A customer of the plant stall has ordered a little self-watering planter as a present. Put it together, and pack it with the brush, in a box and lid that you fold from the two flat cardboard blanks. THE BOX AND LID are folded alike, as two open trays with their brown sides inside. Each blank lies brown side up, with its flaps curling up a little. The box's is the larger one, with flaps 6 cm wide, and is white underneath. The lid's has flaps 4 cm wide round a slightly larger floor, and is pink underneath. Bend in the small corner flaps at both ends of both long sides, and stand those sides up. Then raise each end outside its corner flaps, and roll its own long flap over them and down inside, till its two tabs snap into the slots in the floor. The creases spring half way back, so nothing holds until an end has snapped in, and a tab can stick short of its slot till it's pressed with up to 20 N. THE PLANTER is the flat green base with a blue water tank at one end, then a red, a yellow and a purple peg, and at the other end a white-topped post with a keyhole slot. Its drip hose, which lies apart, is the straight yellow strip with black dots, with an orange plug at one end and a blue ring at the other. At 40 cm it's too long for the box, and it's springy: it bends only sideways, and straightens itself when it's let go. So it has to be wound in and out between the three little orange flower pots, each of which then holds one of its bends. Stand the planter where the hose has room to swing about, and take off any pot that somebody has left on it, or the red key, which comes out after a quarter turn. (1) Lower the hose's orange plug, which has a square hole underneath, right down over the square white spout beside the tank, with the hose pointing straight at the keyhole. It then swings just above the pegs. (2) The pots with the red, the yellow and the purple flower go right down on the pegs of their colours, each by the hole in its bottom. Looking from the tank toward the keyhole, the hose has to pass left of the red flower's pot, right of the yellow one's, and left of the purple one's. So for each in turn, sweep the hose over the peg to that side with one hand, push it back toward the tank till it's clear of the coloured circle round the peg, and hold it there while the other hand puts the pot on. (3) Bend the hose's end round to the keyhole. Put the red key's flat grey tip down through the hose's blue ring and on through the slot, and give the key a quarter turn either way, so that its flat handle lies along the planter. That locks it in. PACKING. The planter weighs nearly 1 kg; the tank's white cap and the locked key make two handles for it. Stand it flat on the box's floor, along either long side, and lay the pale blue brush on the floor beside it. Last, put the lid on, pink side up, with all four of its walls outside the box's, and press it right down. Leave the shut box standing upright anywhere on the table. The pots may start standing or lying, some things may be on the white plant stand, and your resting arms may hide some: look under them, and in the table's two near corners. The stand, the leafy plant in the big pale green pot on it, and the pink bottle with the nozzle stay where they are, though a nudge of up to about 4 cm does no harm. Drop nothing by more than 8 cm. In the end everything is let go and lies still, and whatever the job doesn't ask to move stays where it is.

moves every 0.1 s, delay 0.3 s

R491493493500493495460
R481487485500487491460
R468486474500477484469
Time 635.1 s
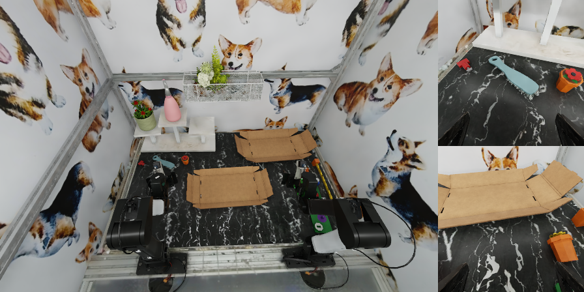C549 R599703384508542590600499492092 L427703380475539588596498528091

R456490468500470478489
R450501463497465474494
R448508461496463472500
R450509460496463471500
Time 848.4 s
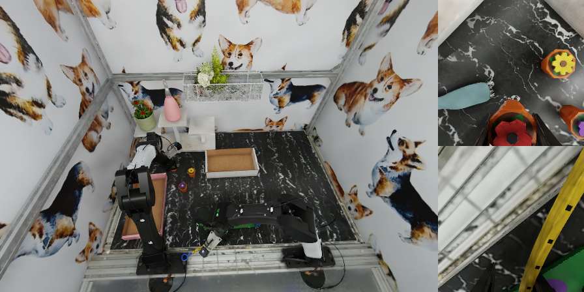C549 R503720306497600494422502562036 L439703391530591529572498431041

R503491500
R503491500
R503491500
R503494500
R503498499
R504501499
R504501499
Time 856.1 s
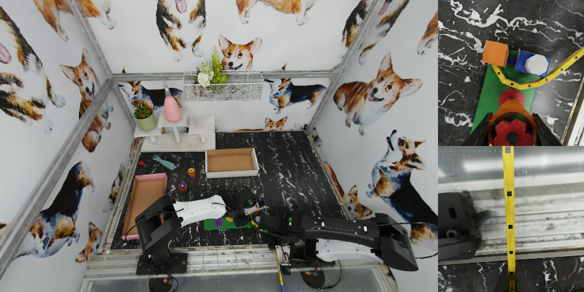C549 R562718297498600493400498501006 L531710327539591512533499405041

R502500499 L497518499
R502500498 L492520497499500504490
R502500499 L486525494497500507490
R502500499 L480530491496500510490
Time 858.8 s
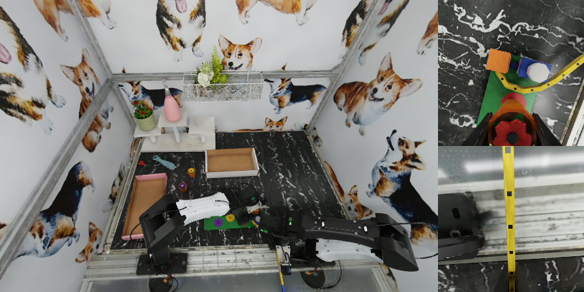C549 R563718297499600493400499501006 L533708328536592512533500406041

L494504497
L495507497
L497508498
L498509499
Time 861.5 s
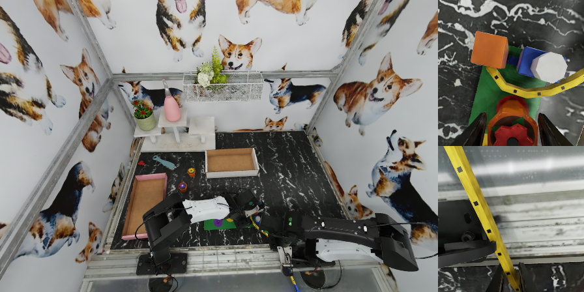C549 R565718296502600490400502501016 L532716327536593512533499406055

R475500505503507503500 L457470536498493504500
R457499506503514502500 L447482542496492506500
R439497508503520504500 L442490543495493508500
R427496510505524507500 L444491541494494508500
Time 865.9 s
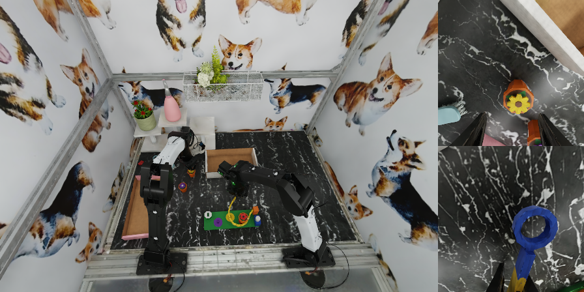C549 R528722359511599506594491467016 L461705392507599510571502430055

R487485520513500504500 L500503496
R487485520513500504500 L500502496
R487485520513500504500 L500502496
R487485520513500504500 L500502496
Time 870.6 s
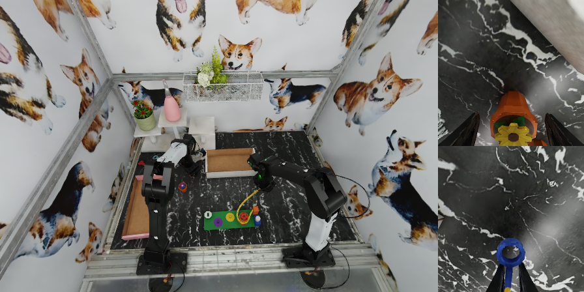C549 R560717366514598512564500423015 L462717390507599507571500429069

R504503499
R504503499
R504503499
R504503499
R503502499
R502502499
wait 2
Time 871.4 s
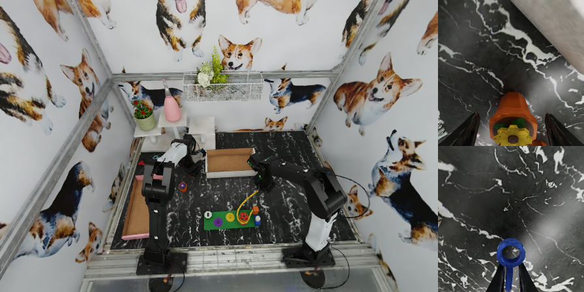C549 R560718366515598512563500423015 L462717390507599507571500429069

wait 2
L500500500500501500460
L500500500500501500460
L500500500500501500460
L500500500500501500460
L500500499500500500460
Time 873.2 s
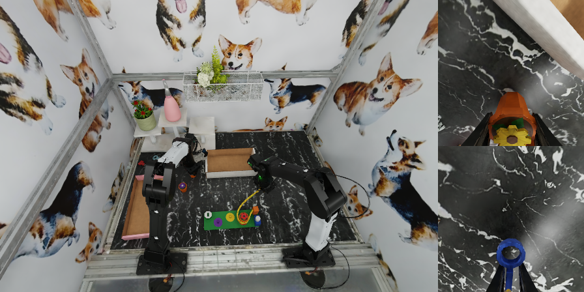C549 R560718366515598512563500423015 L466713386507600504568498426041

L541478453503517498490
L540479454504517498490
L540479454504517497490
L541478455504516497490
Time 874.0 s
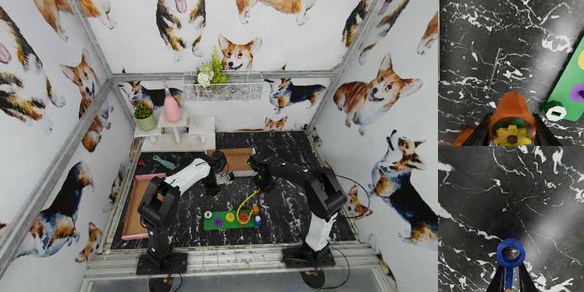C549 R560718366515598512563500423015 L495705353508600500532498405041

L531488461502511498490
L524496468502508498490
L513504483502503498490
L505511495502500498490
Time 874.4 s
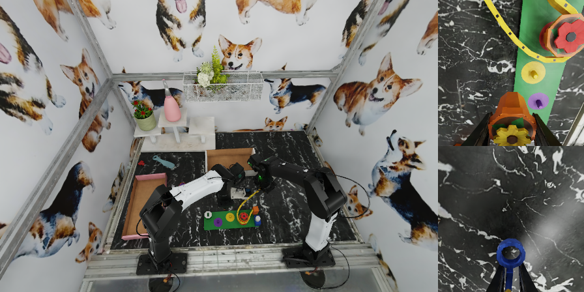C549 R560718366515598512563500423015 L511703337509600499512498401041

L503506503503498497490
L504500506503498497490
L504495506503498497490
L503494505503498497490
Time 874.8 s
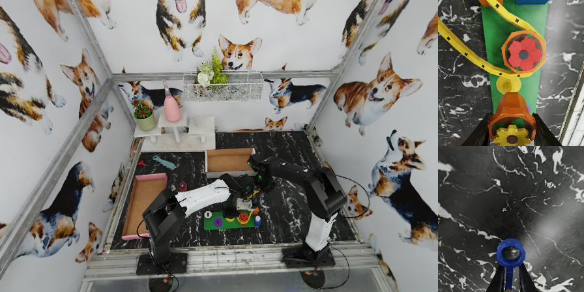C549 R560718366515598512563500423015 L515706329508600498506497400041

L502494504502499498490
L501494504
L501494504
L501494503
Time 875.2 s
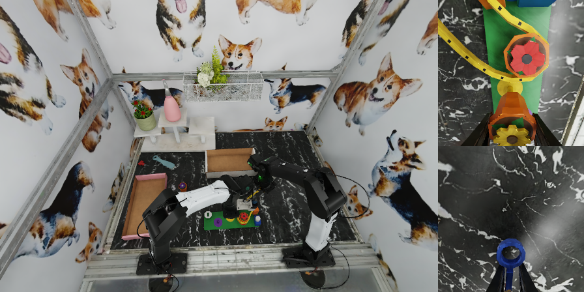C549 R560718366515598512563500423015 L516707330509600499506498400041

L501494504
L501494503
L501494503
L501494503
L501494504
L501494504
L501494503
L501494503
L501494503
L501494503
L501494503
L501494503
L501494503
L501494503
L501494503
L501495503
L501495503
L502500504
L504505504
L504509504
L503514503
L500518502
L499521500
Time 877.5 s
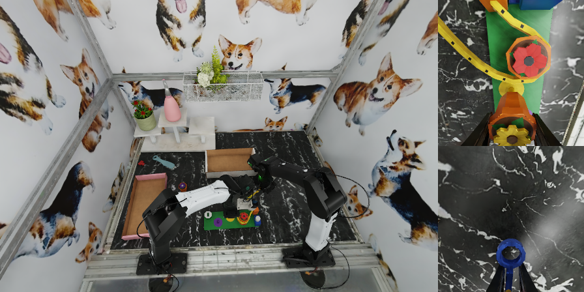C549 R560718366515598512563499423015 L516707330510599500506499400041

L497523499
L495524498498499503490
L492525496498499505490
L490524495497499506490
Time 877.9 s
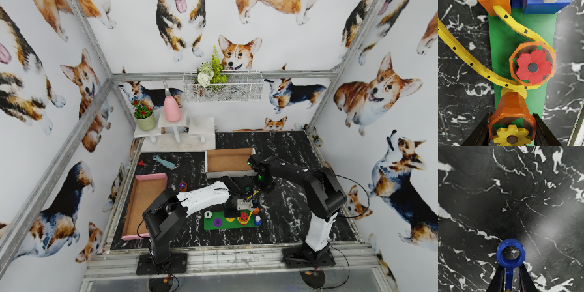C549 R560718366515598512563499423015 L517709331512599501507500400041

L489523495497500506490
L490523495497500506490
L490523495497500506490
L490523495497500506490
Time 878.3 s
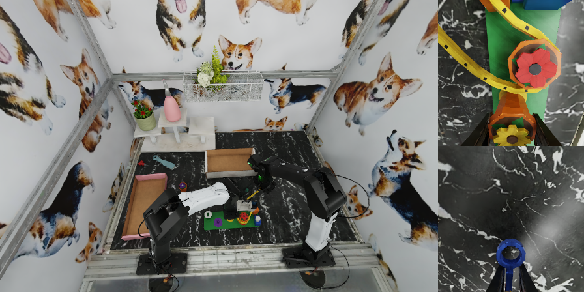C549 R560718366515598512563499423015 L516711331512599501507500400041

L490523495497500506490
L490523495497500506490
L490523495497500506490
L490523495497500506490
L492514496497500506490
L494504497498500505490
L496495498498500505490
L499485500499500504490
L501482502499500503490
L499484501
L496492498499500504490
L494498497499500504490
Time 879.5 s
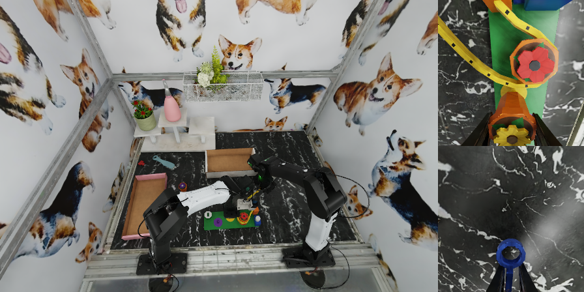C549 R560718366515598512563499423015 L517708331511599501507501400041

L496504498499500503490
L498507498
L499512498
L499518498
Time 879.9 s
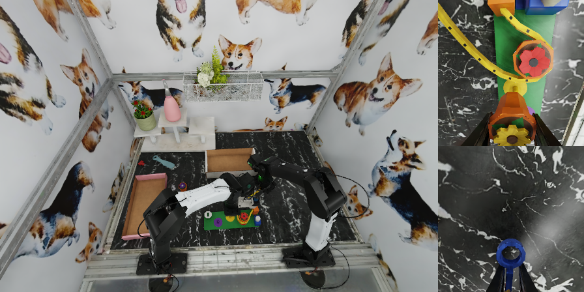C549 R560718366515598512563499423015 L517705331509600501508501400041

L498522498
L498524498
L499525499
L499526499
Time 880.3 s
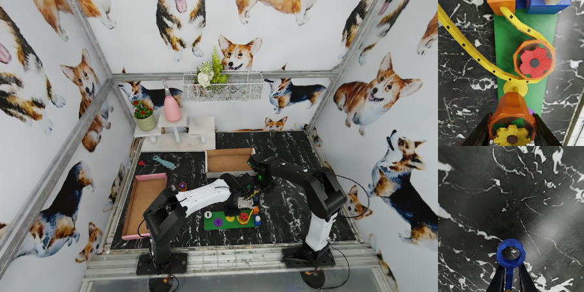C549 R560718366515598512563499423015 L516706331509600502508501400041

L497527496498501504490
L494528494497500506490
L494524494497500505490
L493524494496500506490
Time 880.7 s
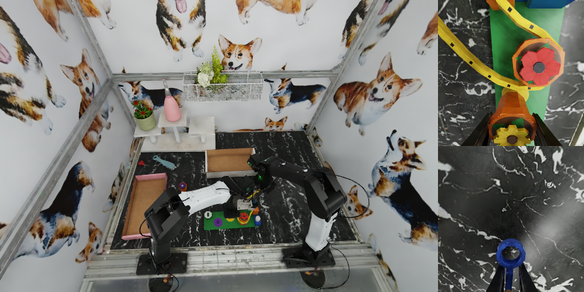C549 R560718366515598512563499423015 L516711331509600501508501400041

L492524494496501506490
L493524494496501506490
L493524494496501506490
L493523493496501506490
L493523493496501506490
L493523493496501506490
L494520493496501505490
L494516493497501504490
L495512493497501504490
L496509492497500503490
L496505492497500502490
L498502493
L498501493497500500490
L498500493
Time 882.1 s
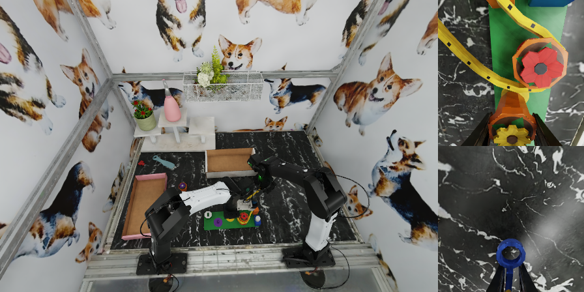C549 R560718366515598512563499423015 L516711331509600501508501400041

L498500493
L499500493
L499500493
L499500493
L499501493
L499502493
L500504495499501500490
L500506496
L499508497
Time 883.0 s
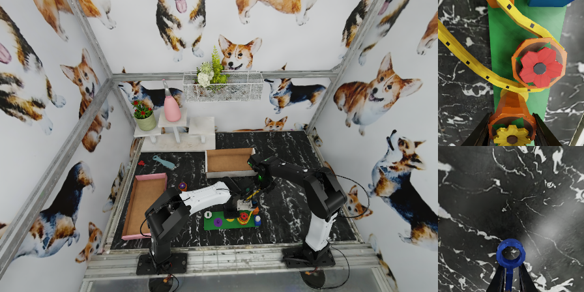C549 R560718366515598512563499423015 L516711331509600501509500400041

L499509499
L499511499500500501490
L498513498
L497516497499500503490
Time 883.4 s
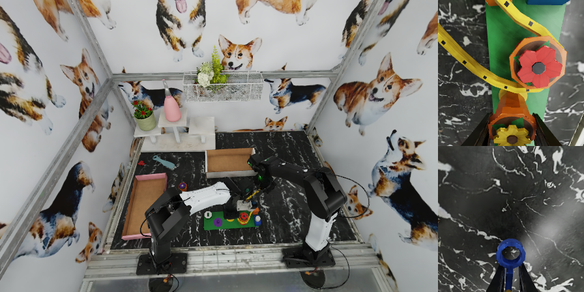C549 R560718366515598512563499423015 L516712331509600500509500400041

L495518497499500503490
L496515498499500503490
L496514498499500503490
L497512498499500503490
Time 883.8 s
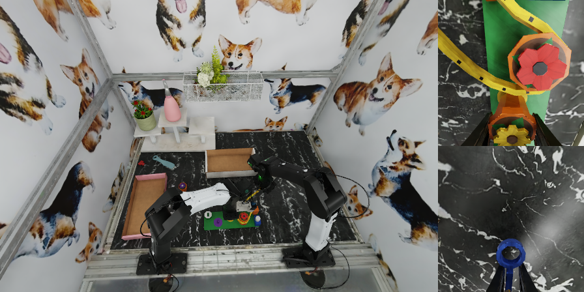C549 R560718366515598512563499423015 L515713330509600500509500400041

L497512498499501503490
L496512498499501503490
L496512498499501504490
L496511498499501503490
L497511498499501503490
L496511498499501503490
L497511498499501503490
L497511498499501503490
L497511498499501503490
L496511498499501503490
L496511498499501503490
L496509498499500503490
L497508498499500503490
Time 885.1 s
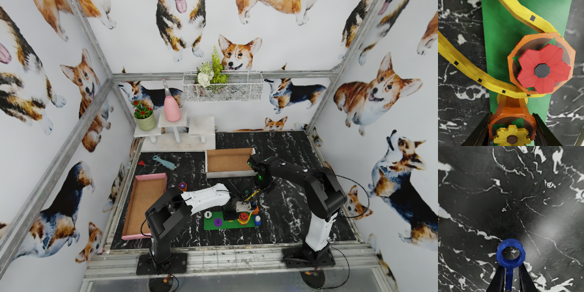C549 R560718366515598512563499423015 L515715330509600500509500400041

L496508498499500503490
L496508498499500503490
L496507498499500503490
L496508498499500503490
L496508498499500503490
L496508498499500503490
L496508498499501503490
L496508498499501503490
L496507498499500503490
L499501499499500501515
L501495501500500500515
L499481502500500500514
L498468502
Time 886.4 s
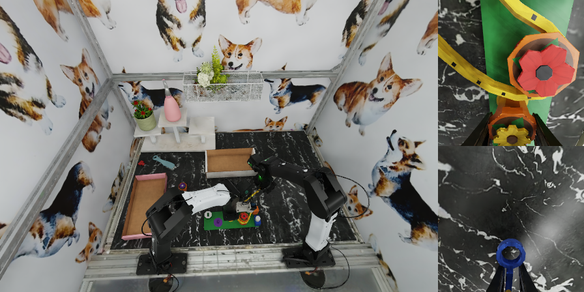C549 R560718366515598512563499423015 L515715330509600500509499400041

L481464511500493500500
L462465519500486500500
R482500499500488500500 L441472527499479501500
R465499498500475500500 L433481528498476502500
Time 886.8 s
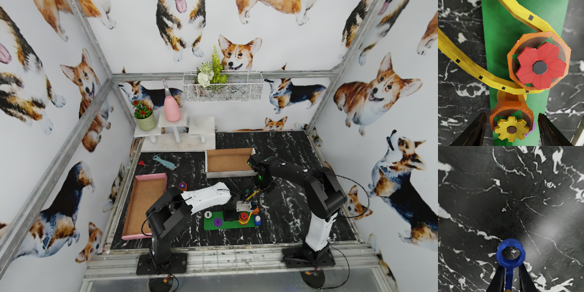C549 R560718366515598512563499423015 L515712330508600500510499400055

R449499498500465500500 L430489525497476503500
R440499499501459501500 L432492523497477503500
R440499500501457501500 L434491524498477502500
R440499500501457502500 L435490524499478502500
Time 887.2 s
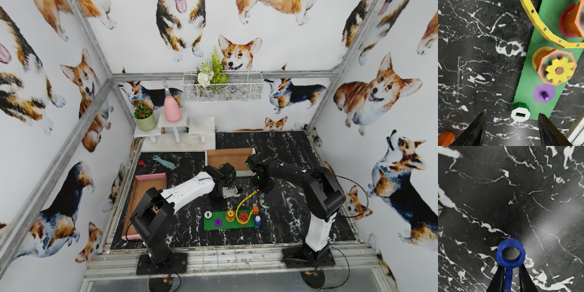C549 R556718365514598513572499430015 L498704341508600502532499405055

R438499499500456502500 L435490525499478502500
R436500497499455502500 L435490525499479503500
R435500494499454502500 L436488528499479502500
R436500493499454502500 L438488531499479502500
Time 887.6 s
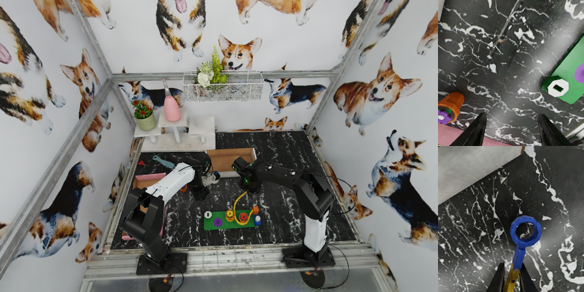C549 R540718365509598518593498464015 L475702350506600501559498419055

R437500493499454502500 L437491530498479503500
R437499493499454502500 L437493528497479503500
R437499490499456502500 L440492528497477503500
R437499487499457502500 L443492528497475503500
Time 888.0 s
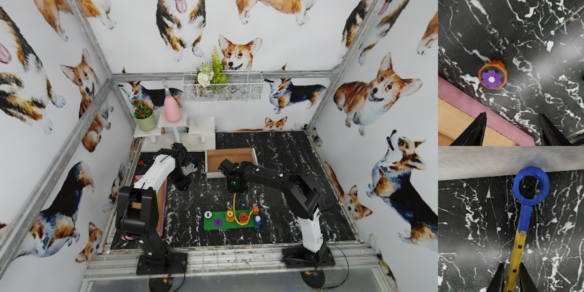C549 R522718364501598520600498506015 L453699359504600502579499439055

R439499485499458501500 L464495517497483502500
R442500483498459501500 L483497505497490501500
R445500479498460501500 L497499495496496501500
R448501475498460501500 L501498496497499500500
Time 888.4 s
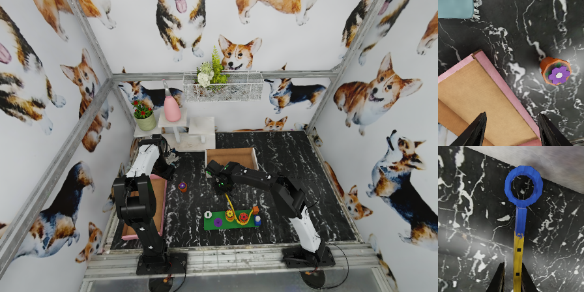C549 R504718362493598518589498546015 L433697370501600502592500461055

R453501465499457502500 L500498499
R456500456499455504500 L500498500
R459500449499453505500 L500498501
R457499448500453507500
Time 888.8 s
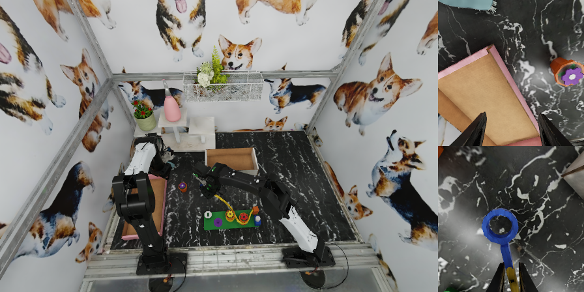C549 R488718358487598515566498575015 L430697369500600500594499466055

R463498446500452506500
R469497446500451506500 L500498501
R479496444499450503500
R488495442498450501500
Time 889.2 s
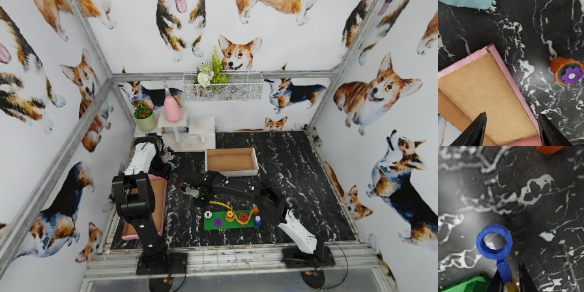C549 R479718344482598507529498596015 L430697369501600500594499466055

R499494441498450499500
R505493440498450498500
R517493443499451497500 L519503500493488502500
R526488446501452498500 L537504500487477503500
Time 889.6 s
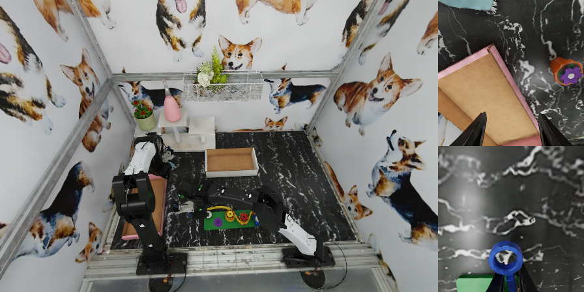C549 R475719330482598499483498599015 L430697370501600499594499466055

R532484450502453499500 L557508497482468503500
R532482454503454499500 L564511489478462503500
R532484464505456500500 L545518482480468503500
R534488472506458501500 L526524480484476503500
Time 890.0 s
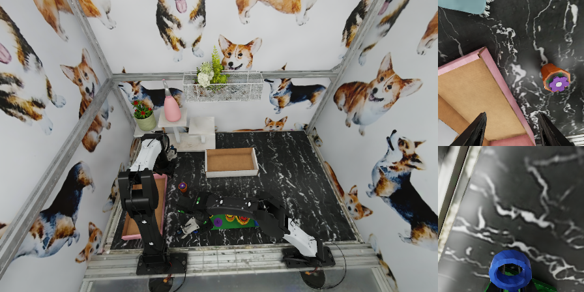C549 R483721315494600493441502581015 L438698372500600493597499475055

R537490480507460501500 L508517482489484502500
R535491487507462502500 L500510487493490501500
R534491490508462503500 L500505491495494500500
R535492490508462502500 L500504492496497500500
